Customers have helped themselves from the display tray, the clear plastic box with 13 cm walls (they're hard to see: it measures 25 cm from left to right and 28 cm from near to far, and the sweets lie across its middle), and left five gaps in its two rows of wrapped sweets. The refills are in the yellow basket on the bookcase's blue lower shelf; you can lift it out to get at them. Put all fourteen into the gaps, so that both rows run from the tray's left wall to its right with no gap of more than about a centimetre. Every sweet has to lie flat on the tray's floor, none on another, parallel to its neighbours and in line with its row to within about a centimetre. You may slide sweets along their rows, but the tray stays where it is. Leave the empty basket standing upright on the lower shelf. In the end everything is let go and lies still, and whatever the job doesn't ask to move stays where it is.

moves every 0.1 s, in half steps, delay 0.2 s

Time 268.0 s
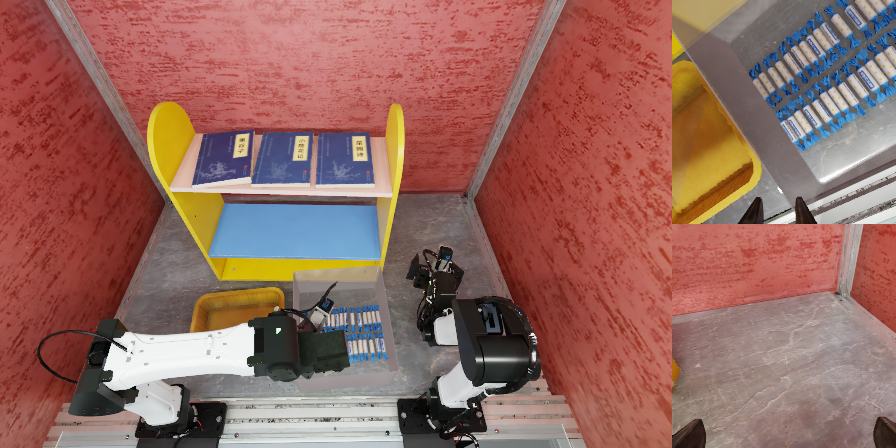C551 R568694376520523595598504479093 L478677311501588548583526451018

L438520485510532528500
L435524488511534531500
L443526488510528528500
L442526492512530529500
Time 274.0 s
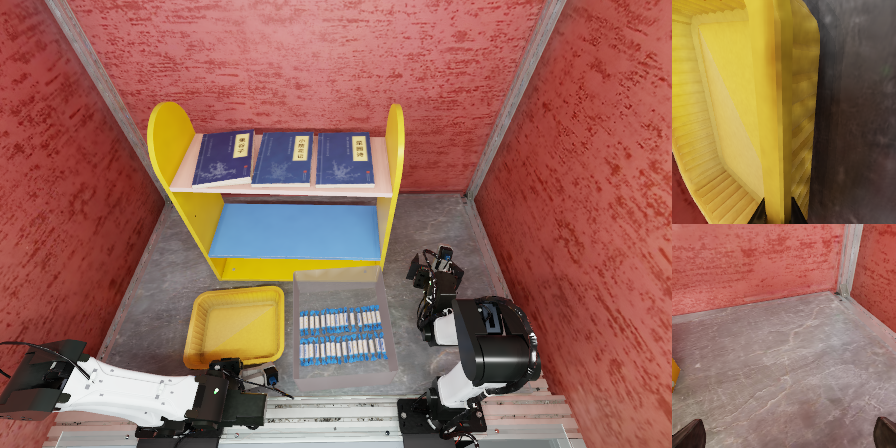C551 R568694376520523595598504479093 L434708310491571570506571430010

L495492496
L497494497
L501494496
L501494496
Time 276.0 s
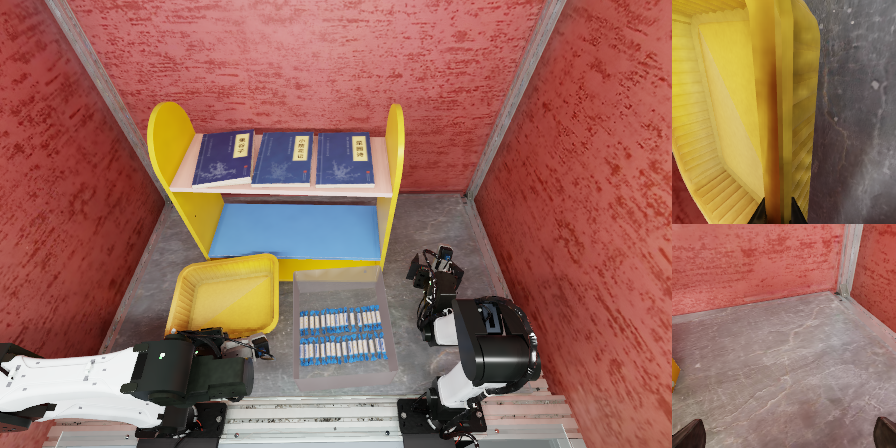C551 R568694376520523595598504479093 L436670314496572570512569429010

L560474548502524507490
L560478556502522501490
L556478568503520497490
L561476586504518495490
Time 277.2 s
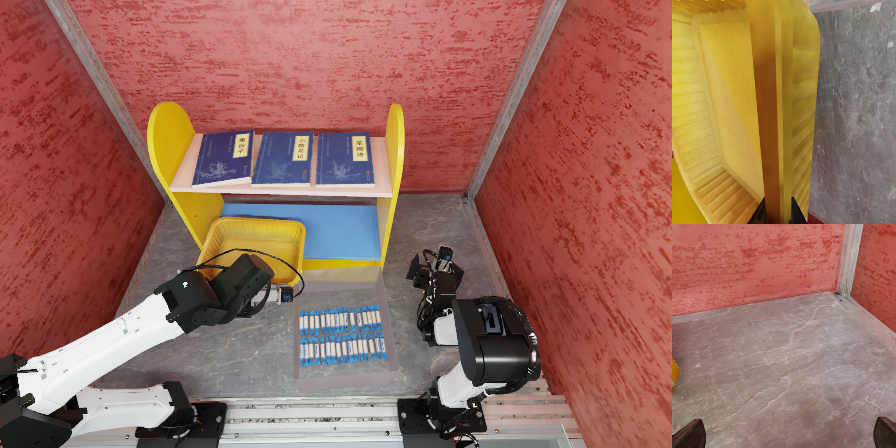C551 R568694376520523595598504479093 L446665342496575566493566425010

L536502587512514487490
L540498588512516487490
L539490590515516486490
L533488596515512486490
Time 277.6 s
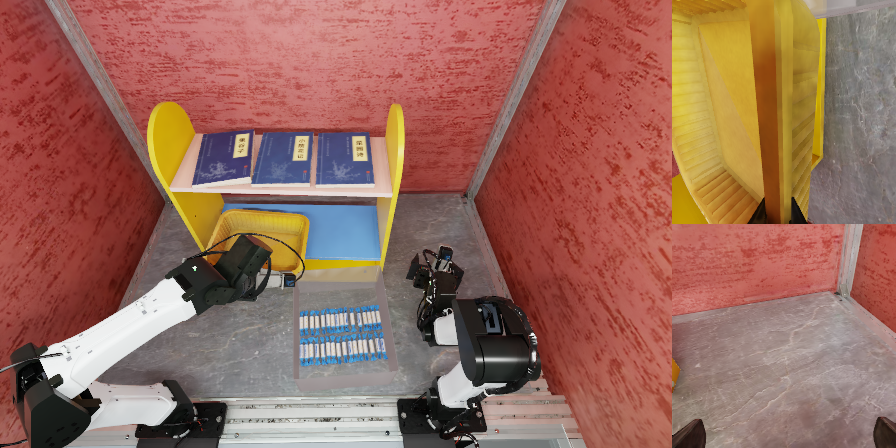C551 R568694376520523595598504479093 L447669353498576565491565424010

L531484575514512488490
L533486563514512490490
L528486557511510491490
L528488559511508491490
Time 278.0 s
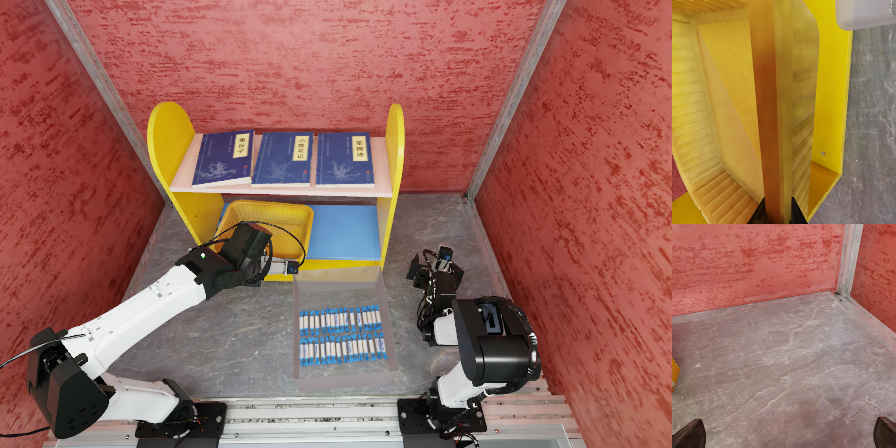C551 R568694376520523595598504479093 L448671362501575566491566425010

L524488558511508491490
L521490546511508491490
L520494538509508490490
L520498531509508492490
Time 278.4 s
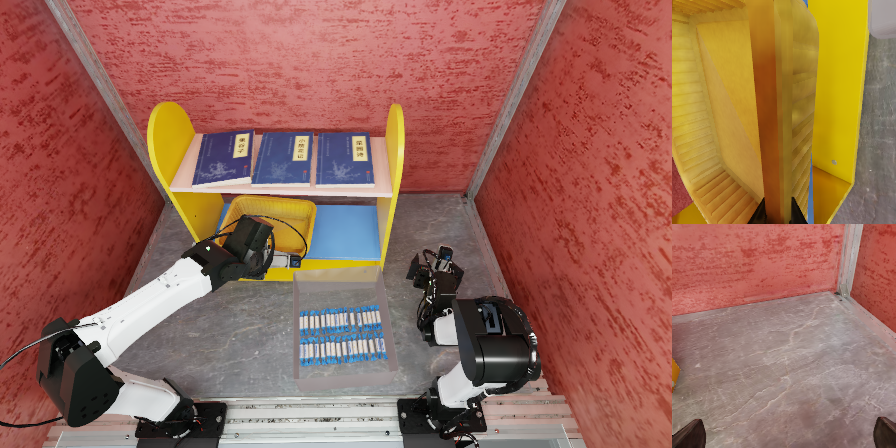C551 R568694376520523595598504479093 L449671367502575567490566426010

L519504527509506492490
L519510525509506492490
L518512524508506494490
L516510522508506494490
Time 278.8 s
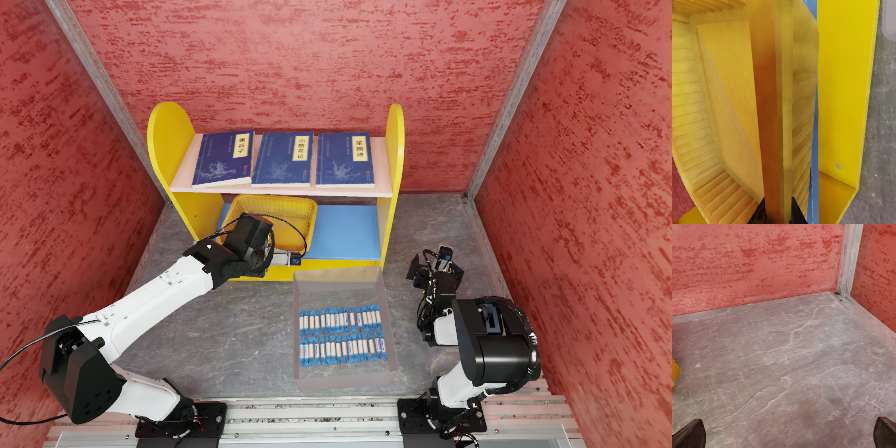C551 R568694376520523595598504479093 L449671369503574567490567426010

L514508521508506494490
L513508519506506494490
L513508519506506495490
L512506516506506495490
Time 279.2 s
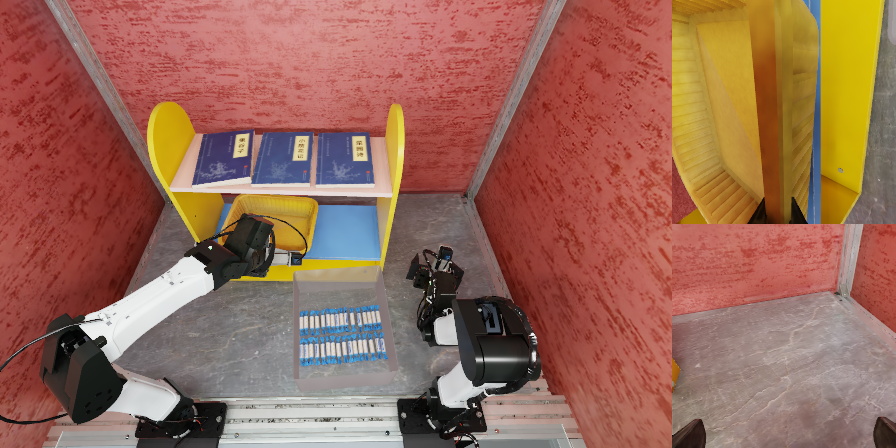C551 R568694376520523595598504479093 L450672370504573568491568427010

L512506514506504495490
L509502511505504497490
L508500509
L505498506
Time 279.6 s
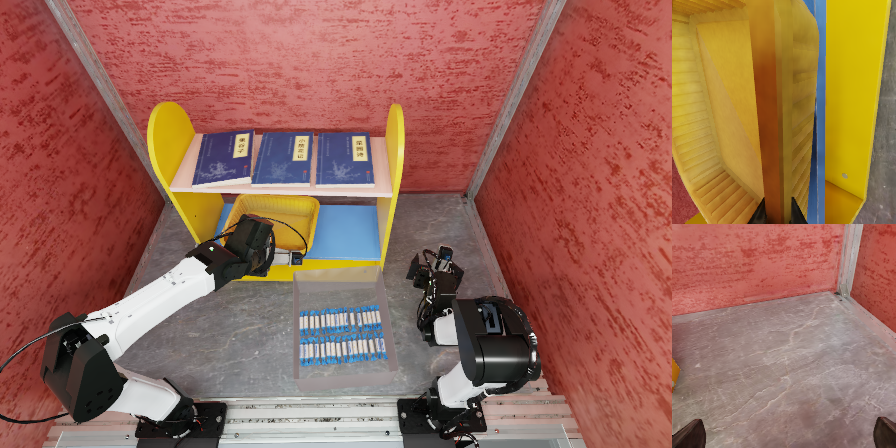C551 R568694376520523595598504479093 L451673371505572569490569428010

L501496503
hold
hold
hold
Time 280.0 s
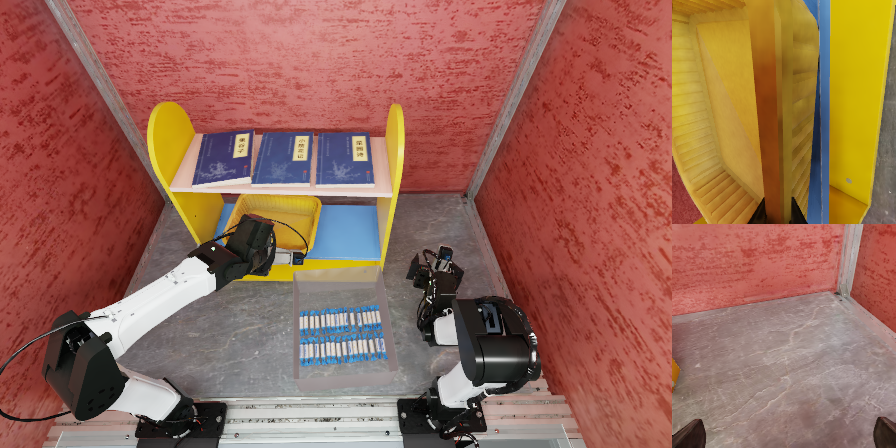C551 R568694376520523595598504479093 L451673372506572570490570429010

hold
hold
L500498500501498498532
L500498500501498498532
L500498500501500498524
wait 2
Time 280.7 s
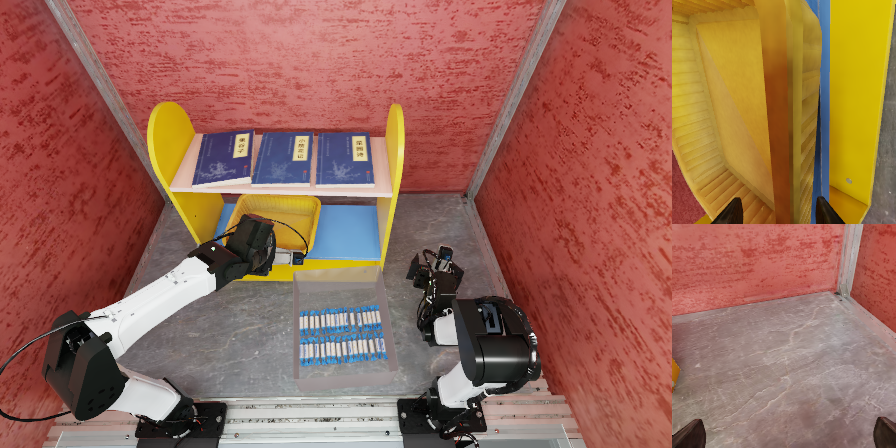C551 R568694376520523595598504479093 L451673372506572570490570429041

hold
L498482480
L495464463
L493454435
L492452420
L488460419
L480480429494494505500
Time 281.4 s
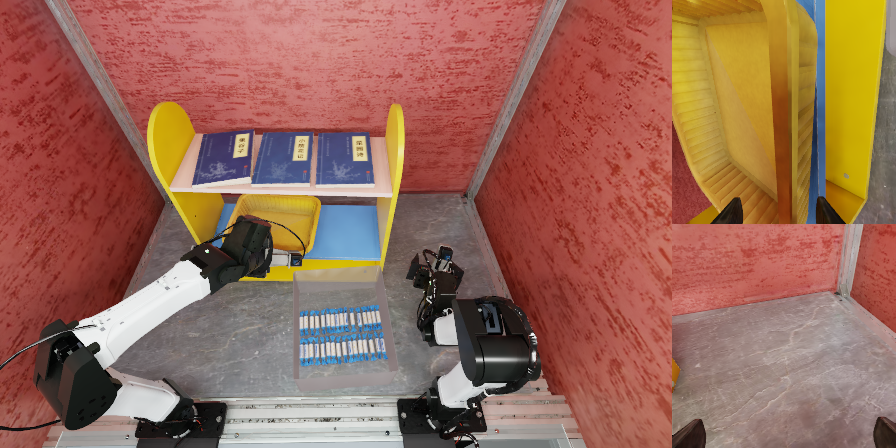C551 R568694376520523595598504479093 L451669367508571570490571430041

L479496439494494506500
L480502450494494506500
L480502456494494506500
L482496463496494505500
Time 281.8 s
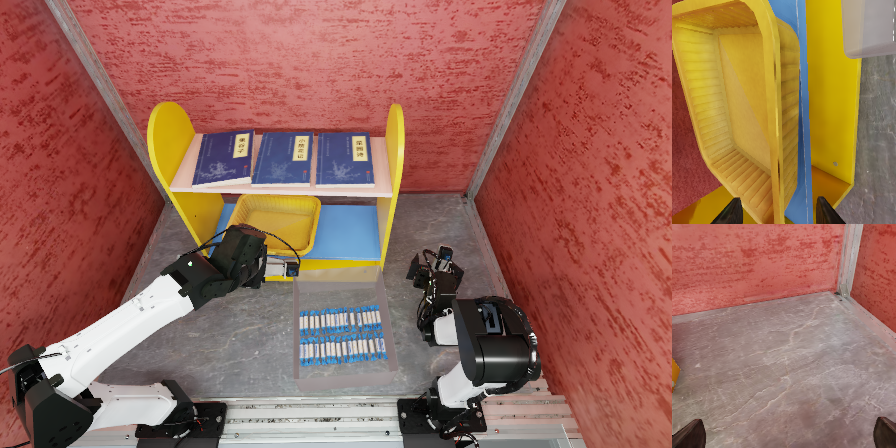C551 R568694376520523595598504479093 L451663358510570571491571431041

L485496468498494506500
L486496471498496506500
L486496472498496506500
L486498472498496506500
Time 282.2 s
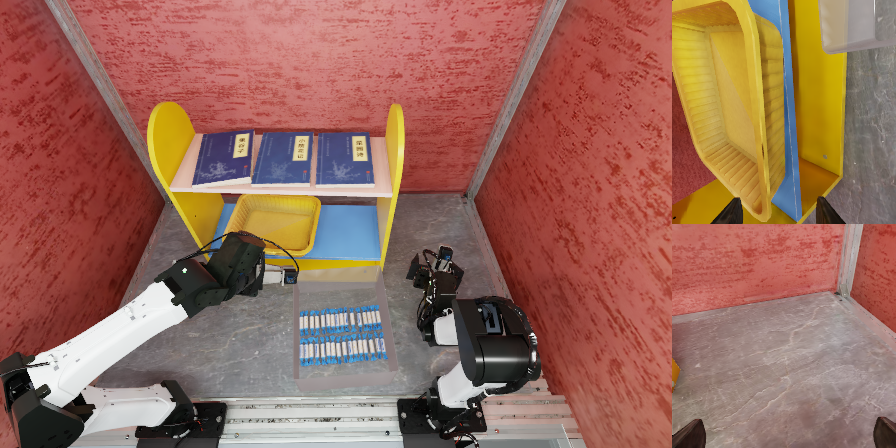C551 R568694376520523595598504479093 L451663353509571570491571430041

L486498477499496504500
L487500481
L487500488499496504500
L488502490498496506500
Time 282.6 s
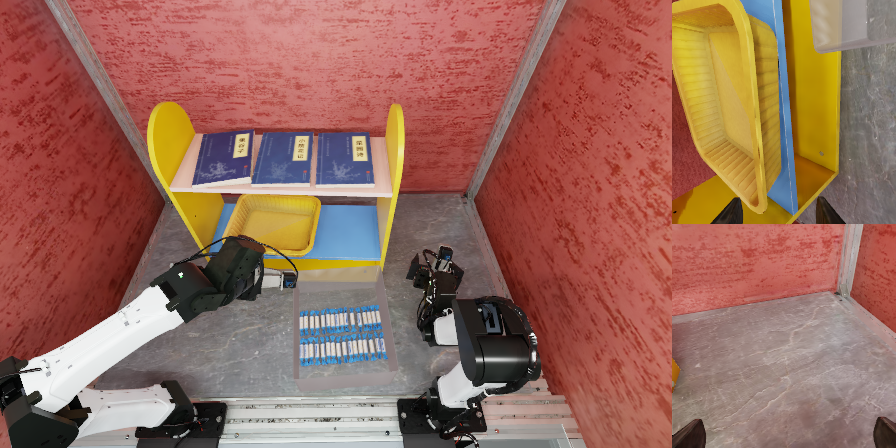C551 R568694376520523595598504479093 L450662351509571570491571430041

L490500491
L490500491
L492500493
L495498496
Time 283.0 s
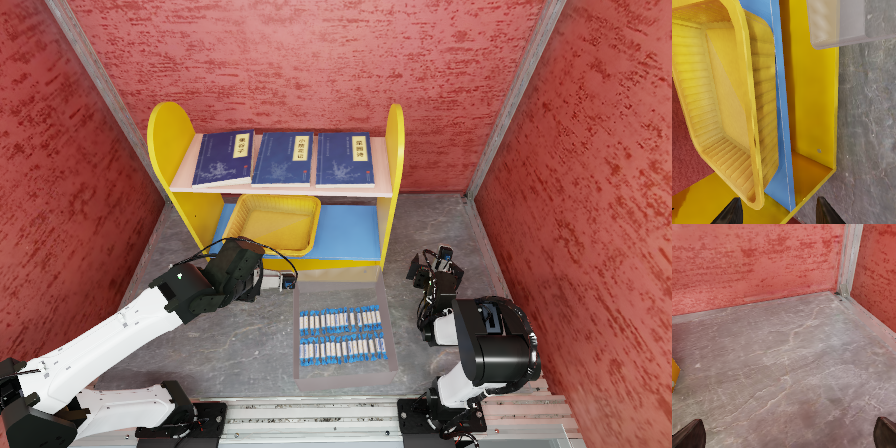C551 R568694376520523595598504479093 L450662350508571570491570429041

L496496499
L500494500
L500494500
L502494501
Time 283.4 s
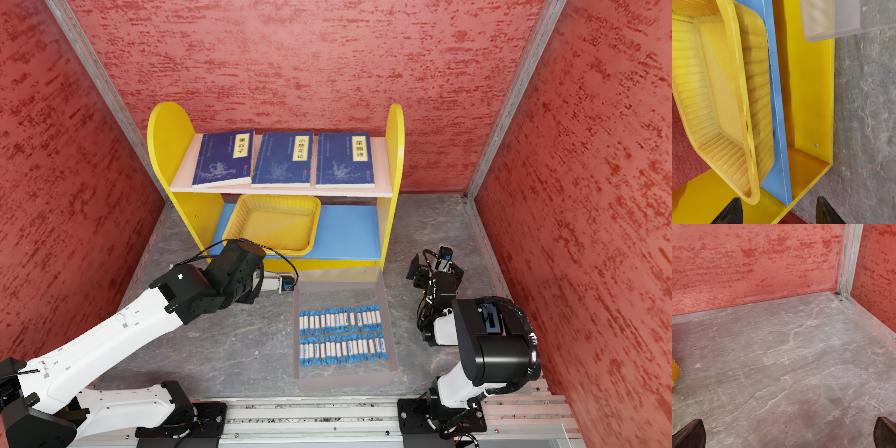C551 R568694376520523595598504479093 L449663349505572569490569429041

L502494501
L501496503
L501496503
L503496503
L501496503
L501496503
L501496503
L504496501
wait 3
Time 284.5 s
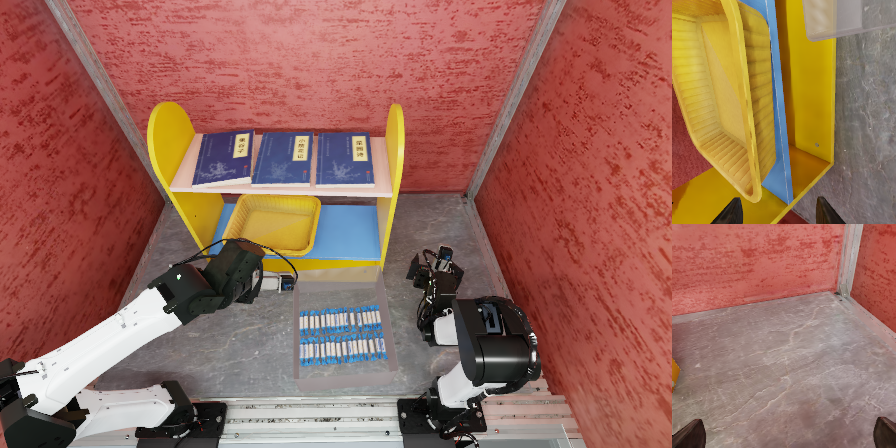C551 R568694376520523595598504479093 L449662349506572570491570429041

hold
hold
hold
hold
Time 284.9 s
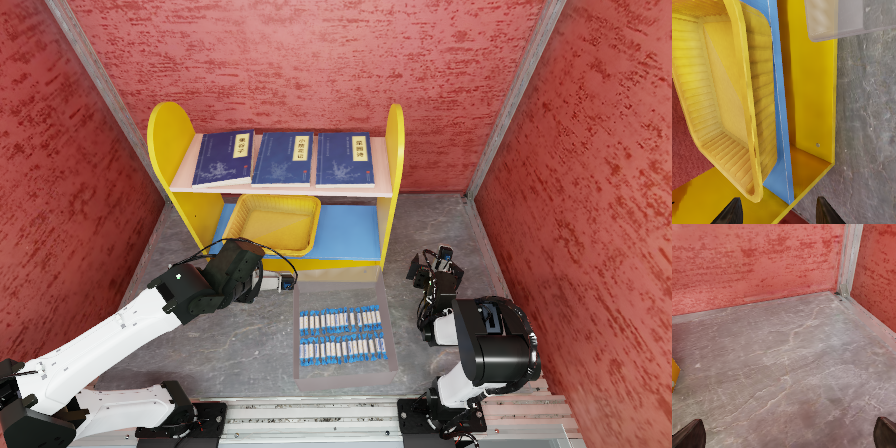C551 R568694376520523595598504479093 L449662349506571570491570429041

hold
hold
hold
hold
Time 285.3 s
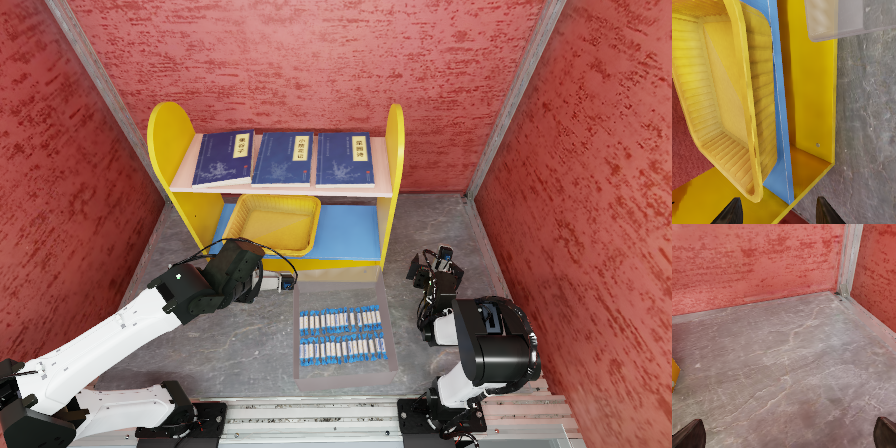C551 R568694376520523595598504479093 L449662349506571570491570429041

done
